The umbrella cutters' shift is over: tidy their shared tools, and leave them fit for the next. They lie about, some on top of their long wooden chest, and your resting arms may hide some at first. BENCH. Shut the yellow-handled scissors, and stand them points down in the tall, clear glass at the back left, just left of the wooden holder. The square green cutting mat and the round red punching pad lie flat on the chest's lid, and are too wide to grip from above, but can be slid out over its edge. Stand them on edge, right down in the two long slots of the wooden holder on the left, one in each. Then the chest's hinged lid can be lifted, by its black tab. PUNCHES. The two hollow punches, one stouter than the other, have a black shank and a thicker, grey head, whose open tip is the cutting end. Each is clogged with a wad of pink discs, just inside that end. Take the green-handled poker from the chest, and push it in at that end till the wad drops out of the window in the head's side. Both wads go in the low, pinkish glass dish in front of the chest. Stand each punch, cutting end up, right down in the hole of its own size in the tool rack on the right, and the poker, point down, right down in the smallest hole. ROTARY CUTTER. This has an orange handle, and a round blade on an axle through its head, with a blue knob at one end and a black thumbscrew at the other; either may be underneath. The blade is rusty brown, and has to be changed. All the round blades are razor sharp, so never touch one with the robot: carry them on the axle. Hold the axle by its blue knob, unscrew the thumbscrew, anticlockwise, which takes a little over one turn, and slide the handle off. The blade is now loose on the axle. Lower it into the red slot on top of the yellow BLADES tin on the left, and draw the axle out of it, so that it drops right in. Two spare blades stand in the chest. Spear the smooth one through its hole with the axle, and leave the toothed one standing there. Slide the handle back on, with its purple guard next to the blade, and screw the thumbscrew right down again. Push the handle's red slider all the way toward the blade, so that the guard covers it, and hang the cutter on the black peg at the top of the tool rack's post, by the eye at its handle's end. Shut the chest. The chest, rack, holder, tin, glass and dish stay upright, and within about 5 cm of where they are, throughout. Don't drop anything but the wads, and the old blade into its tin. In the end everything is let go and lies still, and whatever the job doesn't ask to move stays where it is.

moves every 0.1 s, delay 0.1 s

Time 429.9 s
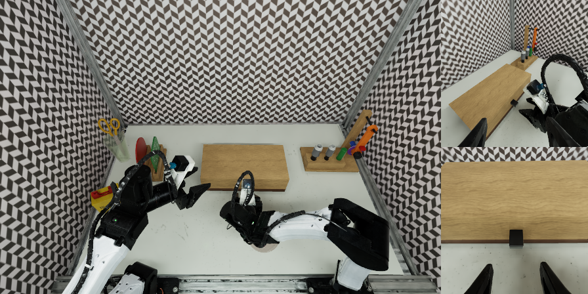C551 R521697347501547588600499500050 L487646334579526556558501419064

R503471490501502502500
R505485495
R507494497
R507498498500503498500
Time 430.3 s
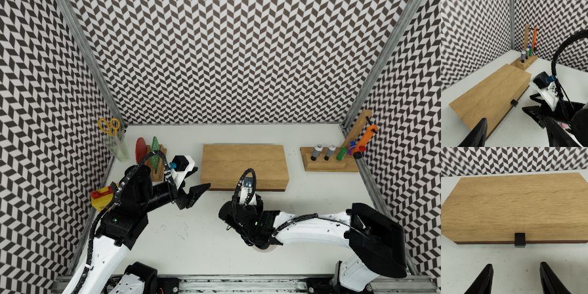C551 R520690344499547588600502500050 L487646334579526556558501419064

R506497499
R505497500
R505497500
R504498500
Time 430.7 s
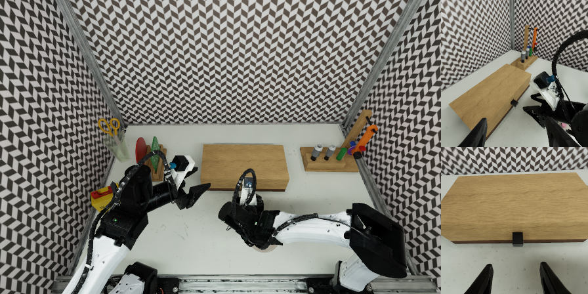C551 R521690344501547588600500499050 L487646334579526556558501419064

R503498500
R502497500
R501497500
R500498500
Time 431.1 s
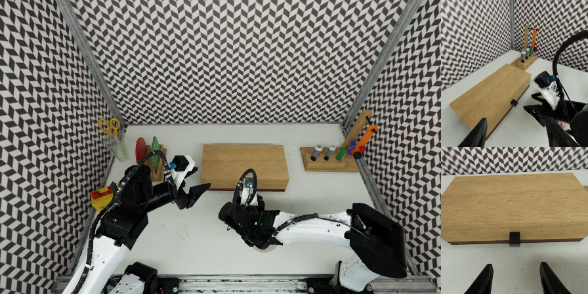C551 R522690344503546589600500497050 L487646334579526556558501419064

hold
hold
hold
hold
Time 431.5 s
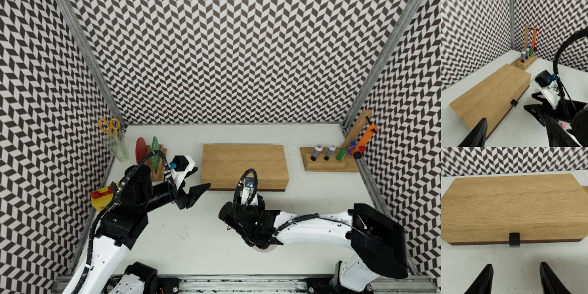C551 R522690344502546589600500497050 L487646334579526556558501419064

hold
hold
hold
hold
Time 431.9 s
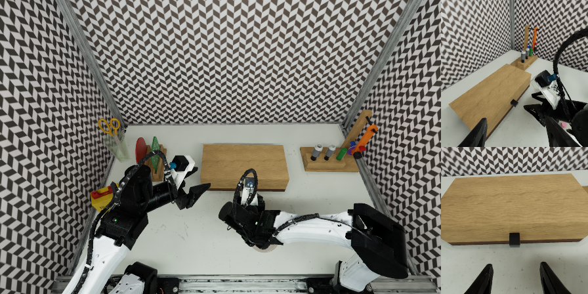C551 R522690344502546589600500497050 L487646334579526556558501419064

hold
hold
hold
hold
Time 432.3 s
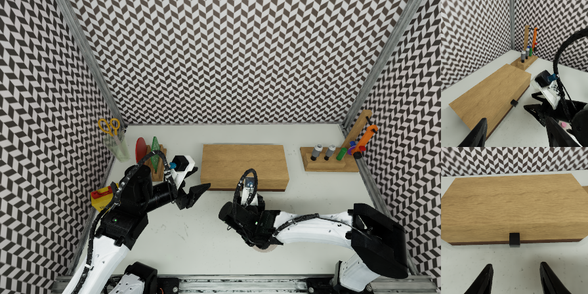C551 R522690344502546589600500497050 L487646334579526556558501419064

hold
hold
hold
hold
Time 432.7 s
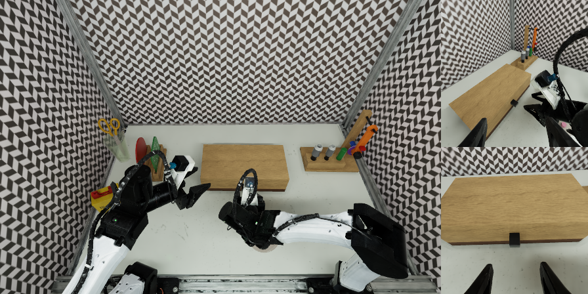C551 R522690344502546589600500497050 L487646334579526556558501419064

done
